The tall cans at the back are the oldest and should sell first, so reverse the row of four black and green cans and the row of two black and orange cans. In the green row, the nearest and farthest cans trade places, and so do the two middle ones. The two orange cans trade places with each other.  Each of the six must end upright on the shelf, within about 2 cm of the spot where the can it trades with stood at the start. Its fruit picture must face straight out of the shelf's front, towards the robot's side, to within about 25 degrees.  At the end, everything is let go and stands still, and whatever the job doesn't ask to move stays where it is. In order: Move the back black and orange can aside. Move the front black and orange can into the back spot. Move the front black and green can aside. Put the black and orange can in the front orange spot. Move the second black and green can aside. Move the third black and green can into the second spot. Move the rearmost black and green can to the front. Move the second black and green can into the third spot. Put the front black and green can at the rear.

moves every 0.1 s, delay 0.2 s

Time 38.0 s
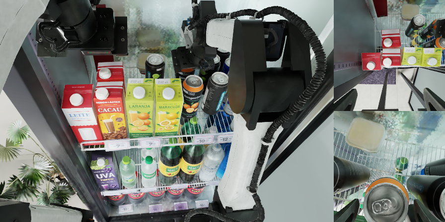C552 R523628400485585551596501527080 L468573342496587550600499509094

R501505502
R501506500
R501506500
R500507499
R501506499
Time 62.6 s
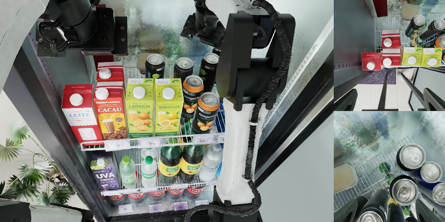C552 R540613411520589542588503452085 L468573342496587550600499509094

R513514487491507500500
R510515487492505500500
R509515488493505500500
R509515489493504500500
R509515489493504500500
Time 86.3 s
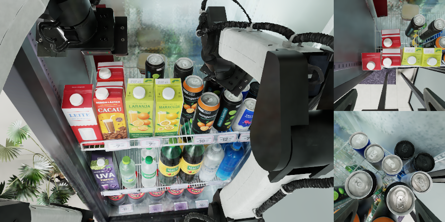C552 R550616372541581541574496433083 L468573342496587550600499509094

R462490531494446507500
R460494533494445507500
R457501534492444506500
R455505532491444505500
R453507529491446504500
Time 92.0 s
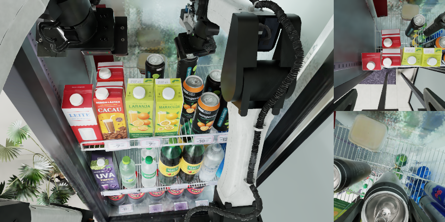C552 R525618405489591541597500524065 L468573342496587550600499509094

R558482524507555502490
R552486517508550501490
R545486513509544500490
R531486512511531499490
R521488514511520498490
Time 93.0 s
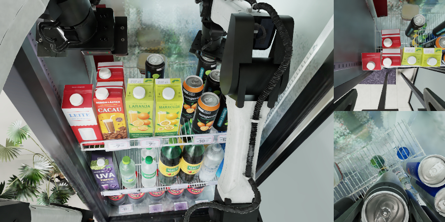C552 R542627407517592534589500455065 L468573342496587550600499509094

R511492512506504497490
R511496507503504498490
R510501502500504498490
R510500503500504498490
R510500503500504498490
R510500503500504498490
R510500503500504498490
R510500503500503498490
R510500503500503498490
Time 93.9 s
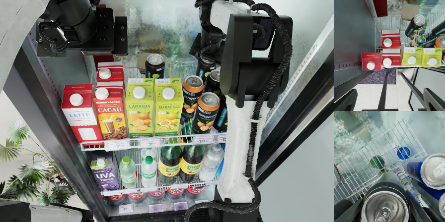C552 R542628407517592535589501454065 L468573342496587550600499509094

R509500502500503498490
R509500501500502498490
R507500500
R506500499
R504500499
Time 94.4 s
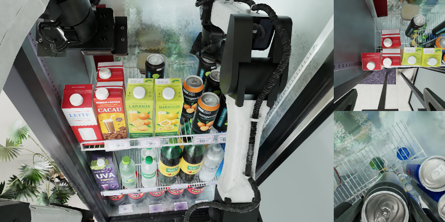C552 R543628408518592535588501452065 L468573342496587550600499509094

R504500499
R503500499
R502500499
hold
hold
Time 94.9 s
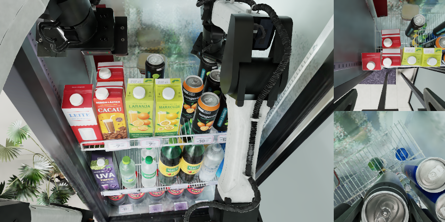C552 R544628408519592535588501452065 L468573342496587550600499509094

hold
R501500499499500499520
R501500499499500499519
R499500499500499500515
R492498500500498502500
R490497501501497503500
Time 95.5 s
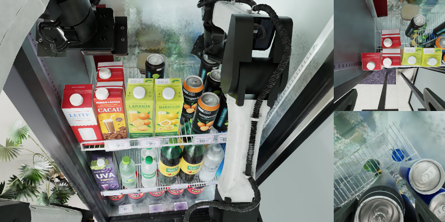C552 R547629408523591534586497450083 L468573342496587550600499509094

R490497501501497503500
R491490500501498503500
R492484500501498503500
R493471500501498502500
R493459501501498502500
R481457499502494502500
R469464494501491501500
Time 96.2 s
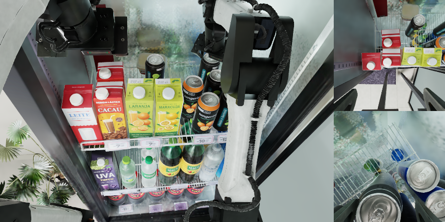C552 R547623409522591534587498450083 L468573342496587550600499509094

R446479487500483501500
R428480486502477500500
R419481487506475501500
R418484488508475502500
R425488492509479503500
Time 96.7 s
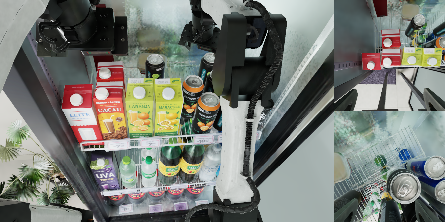C552 R529618406517591537595495469083 L468573342496587550600499509094

R432491496509482504500
R443491498508488504500
R452491499507492504500
R465490500506495504500
R475492502505498504500
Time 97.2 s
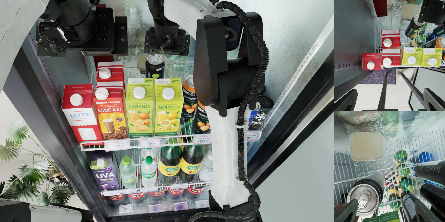C552 R504619402508590543599495491083 L468573342496587550600499509094

R485492504505500504500
R490492506505501504500
R491492506505502504500
R491492506505502504500
R492492505504502504500
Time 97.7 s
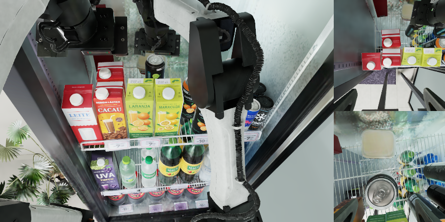C552 R500618401506590544600496494083 L468573342496587550600499509094

R492492505504501504500
R493493505504501503500
R494493504503501503500
R496494502502500502500
R498495501
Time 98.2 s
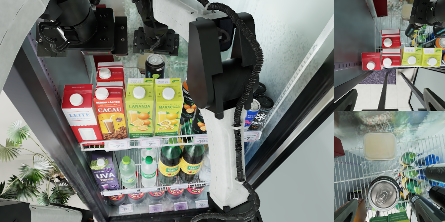C552 R498618402505589546600498493083 L468573342496587550600499509094

R499496501
R499496501
R499497500
R500498500
hold
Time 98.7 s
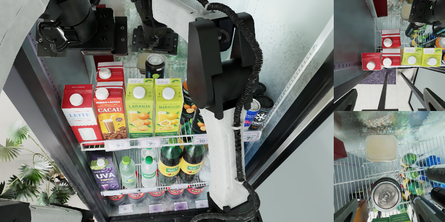C552 R498617402505588547600499493083 L468573342496587550600499509094

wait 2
R499506499
R499514500
R499525500
R500537497
R501537496
R500530497
R500519499
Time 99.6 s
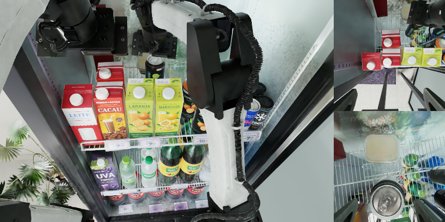C552 R498623402504588548600499493083 L468573342496587550600499509094

R500515499
R501514497
R501514495
R502515494497500499500
R502515494497500499500
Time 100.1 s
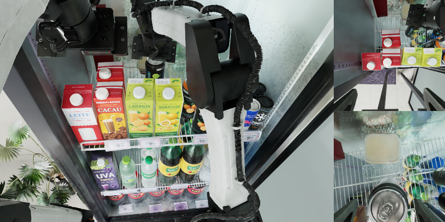C552 R497624404503587550600501493083 L468573342496587550600499509094

R502513494497500499500
R501508497
R500504499
R500504499
R500503499
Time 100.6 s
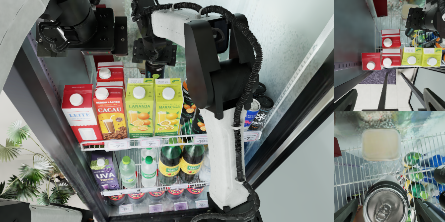C552 R497627402504588548600500493083 L468573342496587550600499509094

R500503499
R500502500
R500502500
R500502500
R500502500
R500502500
R500502500
R500502500
R500502500
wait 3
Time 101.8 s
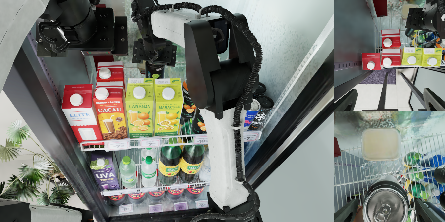C552 R497628402504588548600499493083 L468573342496587550600499509094

hold
hold
hold
R500499500500500500463
R500499500500500500463
R500499500500500500481
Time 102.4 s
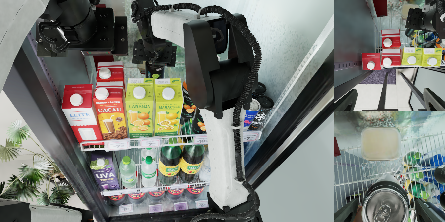C552 R497628402504588548600499493065 L468573342496587550600499509094

R500499500500500500482
R500499500500500500482
R500499500500500500482
R497475509506500502490
R495451518513501504490
R501442516513501503490
R507434516514502503490
R527434515514503503490
R547435512513504502490
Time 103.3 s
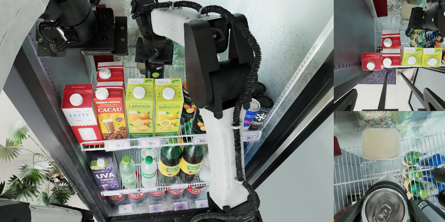C552 R497625403504588547600500493065 L468573342496587550600499509094

R562442513512505502490
R571446514512506500490
R558454518511504499490
R540462520509501499490
R521477516505499499490
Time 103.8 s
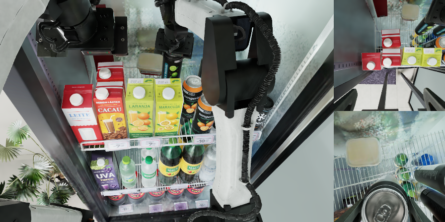C552 R518621406508589546599500483065 L468573342496587550600499509094

R507490515502497500490
R502492515504497500490
R503489512505497500490
R503478511507498499490
R503471513509498499490
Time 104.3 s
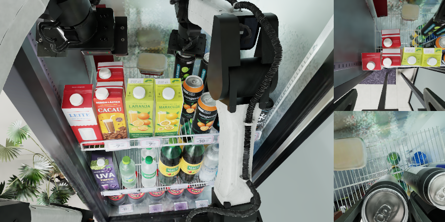C552 R522625406508592539599499483065 L468573342496587550600499509094

R503471513510499499490
R503471514510499499490
R503472513510499500490
R503473512509499500490
R503477510508500500490
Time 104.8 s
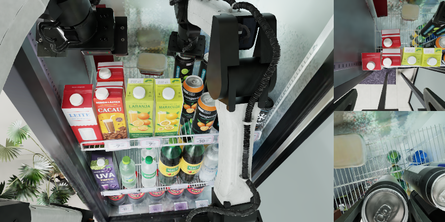C552 R522624407508591540599498485065 L468573342496587550600499509094

R503480507507501500490
R503483505506501500490
R502487503504501500490
R502492502
R502498501
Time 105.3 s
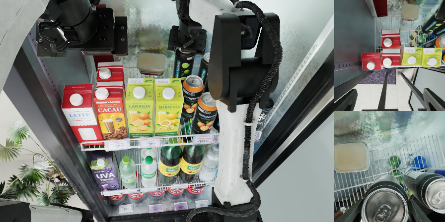C552 R522619409507589546599500486065 L468573342496587550600499509094

R502501500
hold
hold
hold
hold
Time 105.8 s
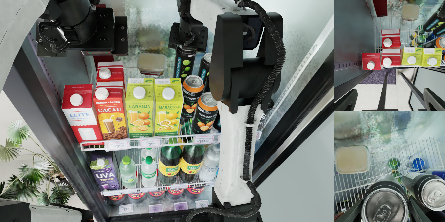C552 R523618409507588546599500485065 L468573342496587550600499509094

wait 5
R502502507
R505502514
R510505529500501500490
R513516540497502500490
R519533539493503499490
R523544530489503499490
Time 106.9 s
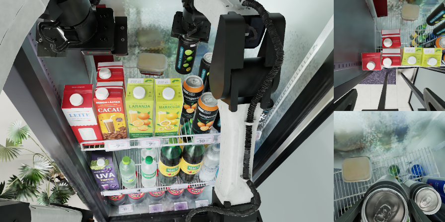C552 R525609419508583555598503482065 L468573342496587550600499509094

R539545516487503499490
R552540509487503499490
R555535500489502500490
R551533494490500501490
R535534487490498502490
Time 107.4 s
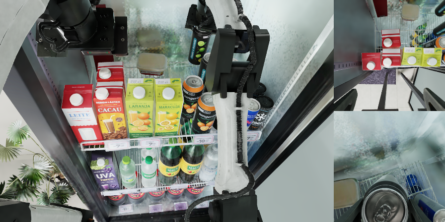C552 R543614432514584553596500473065 L468573342496587550600499509094

R518533485491496503490
R502533488493494503490
R490520494498494504490
R486505499503494504490
R487499500505495504490
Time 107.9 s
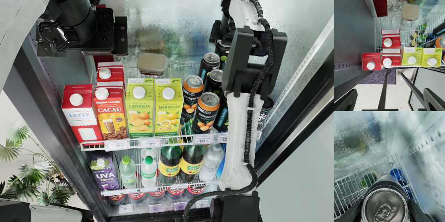C552 R559628426517590540595495469065 L468573342496587550600499509094

R488503495503495503490
R489506492502495503490
R489505494501496503490
R489502498501496503490
R488502500501496503490
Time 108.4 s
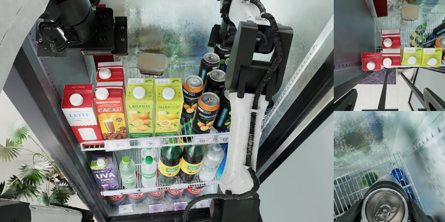C552 R558628424517588544595497470065 L468573342496587550600499509094

R489502499500496503490
R489503498500496503490
R489503497499496503490
R491503497499496503490
R492501498500497503490
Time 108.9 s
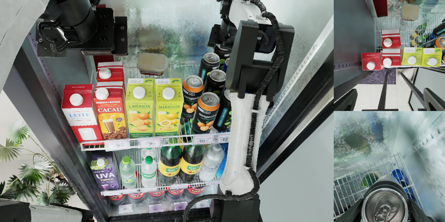C552 R558628425516588545596498471065 L468573342496587550600499509094

R494501498
R496501499
R497500500
R498500501
hold
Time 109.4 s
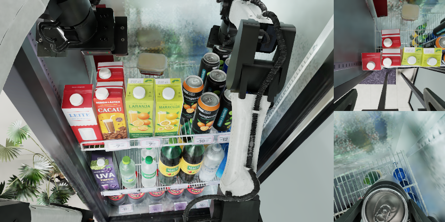C552 R556628424513588545596500473065 L468573342496587550600499509094

hold
R499503501
R500505501
R500505500500500500516
R500505500499500500516
R500506499499500500513
R500517493494500500500
